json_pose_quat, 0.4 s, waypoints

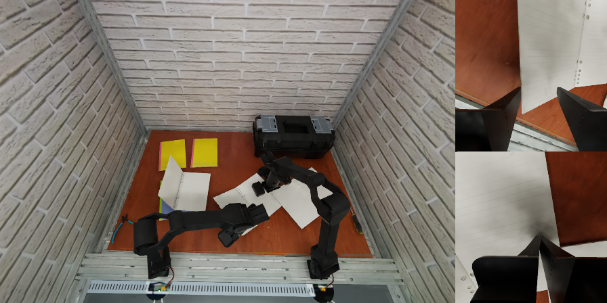R 342 -156 16, 8 2 -100, 40 -92 1, 0. L 142 -12 68, 25 -14 -96, 59 -76 27, 48. Camera -122 52 890, 63 0 -78, 1 -100 1
{"right": {"position": [0.342, -0.156, 0.016], "rotation": [0.003, -0.978, -0.205, -0.042], "gripper": 0.000}, "left": {"position": [0.142, -0.012, 0.068], "rotation": [0.110, 0.933, 0.330, 0.093], "gripper": 0.048}}

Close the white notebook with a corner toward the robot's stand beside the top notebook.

{"right": {"position": [0.340, -0.156, 0.012], "rotation": [0.002, -0.978, -0.207, -0.032]}, "left": {"position": [0.152, -0.024, 0.092], "rotation": [0.104, 0.929, 0.333, 0.120]}}
